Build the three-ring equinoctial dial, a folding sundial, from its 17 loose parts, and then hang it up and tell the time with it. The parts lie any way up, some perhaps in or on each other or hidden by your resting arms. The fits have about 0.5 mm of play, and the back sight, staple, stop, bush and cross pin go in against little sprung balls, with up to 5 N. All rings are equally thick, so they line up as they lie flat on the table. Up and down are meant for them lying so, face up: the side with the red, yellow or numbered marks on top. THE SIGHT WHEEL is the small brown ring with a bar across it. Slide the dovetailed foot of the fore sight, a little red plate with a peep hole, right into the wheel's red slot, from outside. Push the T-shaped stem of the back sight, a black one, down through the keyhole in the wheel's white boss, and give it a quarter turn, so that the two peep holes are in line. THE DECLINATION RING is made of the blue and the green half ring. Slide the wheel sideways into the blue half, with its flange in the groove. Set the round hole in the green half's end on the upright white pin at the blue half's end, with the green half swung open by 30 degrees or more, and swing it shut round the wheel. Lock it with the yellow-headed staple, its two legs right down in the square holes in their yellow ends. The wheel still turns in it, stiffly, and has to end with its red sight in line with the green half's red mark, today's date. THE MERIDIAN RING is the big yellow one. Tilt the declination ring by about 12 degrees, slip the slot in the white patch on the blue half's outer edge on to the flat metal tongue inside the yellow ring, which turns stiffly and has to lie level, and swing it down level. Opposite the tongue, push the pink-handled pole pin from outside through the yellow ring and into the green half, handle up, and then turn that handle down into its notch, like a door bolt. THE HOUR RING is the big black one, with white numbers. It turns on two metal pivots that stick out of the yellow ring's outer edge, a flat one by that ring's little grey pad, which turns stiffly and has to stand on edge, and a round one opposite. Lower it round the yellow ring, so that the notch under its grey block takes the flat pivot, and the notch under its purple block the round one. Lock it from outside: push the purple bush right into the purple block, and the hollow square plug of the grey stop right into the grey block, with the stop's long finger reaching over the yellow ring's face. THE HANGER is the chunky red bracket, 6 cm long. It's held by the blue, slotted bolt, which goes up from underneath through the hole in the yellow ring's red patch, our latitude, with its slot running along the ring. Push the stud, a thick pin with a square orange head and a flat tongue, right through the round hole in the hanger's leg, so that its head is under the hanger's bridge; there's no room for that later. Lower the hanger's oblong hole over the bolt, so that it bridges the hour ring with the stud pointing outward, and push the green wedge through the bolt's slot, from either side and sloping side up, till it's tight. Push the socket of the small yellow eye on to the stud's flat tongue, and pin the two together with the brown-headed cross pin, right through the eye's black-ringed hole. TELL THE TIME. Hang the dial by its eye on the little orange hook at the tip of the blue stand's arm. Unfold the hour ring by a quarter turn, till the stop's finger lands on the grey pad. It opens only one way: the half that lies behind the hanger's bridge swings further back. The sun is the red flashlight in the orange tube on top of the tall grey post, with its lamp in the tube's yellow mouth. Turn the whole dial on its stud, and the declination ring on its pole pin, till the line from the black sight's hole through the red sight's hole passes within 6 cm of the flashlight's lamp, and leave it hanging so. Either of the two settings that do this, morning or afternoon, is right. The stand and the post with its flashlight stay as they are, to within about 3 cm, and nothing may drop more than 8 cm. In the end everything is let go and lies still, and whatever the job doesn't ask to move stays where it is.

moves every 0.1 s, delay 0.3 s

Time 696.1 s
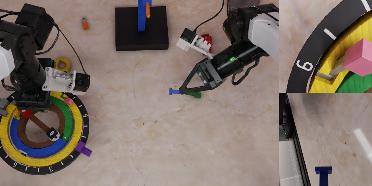C567 R525682326422551464532582547007 L446682321501600498498499400061

L539503489505515498490
L539504489505516498490
L538504490504515498490
L539506490504515498490
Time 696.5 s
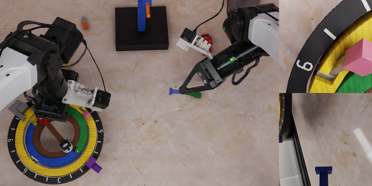C567 R525682326422551464532582547007 L458685316501600498481499402061

L540508489503516499490
L538509489502515499490
L539510489502516499490
L540508490503516498490
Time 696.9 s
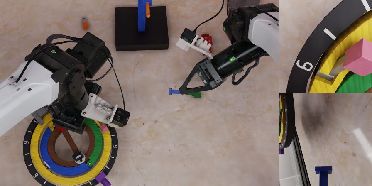C567 R525682326422551464532582547007 L469687311502600500465501406061

L540506491503516498490
L538503493504514497490
L535500497504512496490
L531498499504510496490
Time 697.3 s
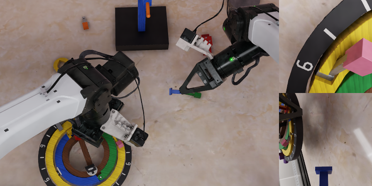C567 R525682326422551464532582547007 L480693305500600498450498413061

L528497500504509496490
L525497500503508497490
L520496501503507497490
L518495501503506497490
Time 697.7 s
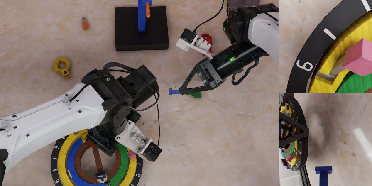C567 R525682326422551464532582547007 L488695301500600498440498420061

L517495501503506497490
L518495500503506497490
L519496500503506497490
L519496500503506497490
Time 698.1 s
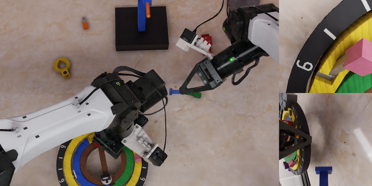C567 R525682326422551464532582547007 L491696300500600498437499423061

L516495502503504497490
L514494503503503497490
L512493504503503497490
L511494504503503497490
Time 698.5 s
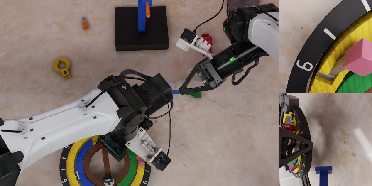C567 R525682326422551464532582547007 L493697299500600498434498425061

L511494503503503497490
L510494503503502497490
L509495503502502497490
L506496503
